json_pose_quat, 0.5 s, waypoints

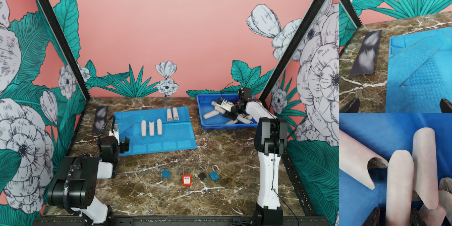R 597 -288 22, 47 28 -83, 80 -52 28, 36. L 384 329 80, 89 17 -43, 9 -98 -19, 96. Camera -119 64 891, 64 -1 -77, -1 -100 1
{"right": {"position": [0.597, -0.288, 0.022], "rotation": [0.000, 0.823, 0.489, 0.288], "gripper": 0.036}, "left": {"position": [0.384, 0.329, 0.080], "rotation": [0.106, -0.845, 0.011, -0.524], "gripper": 0.096}}

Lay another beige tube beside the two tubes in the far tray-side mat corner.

{"right": {"position": [0.594, -0.290, 0.012], "rotation": [-0.004, 0.827, 0.489, 0.277], "gripper": 0.008}, "left": {"position": [0.385, 0.329, 0.081]}}
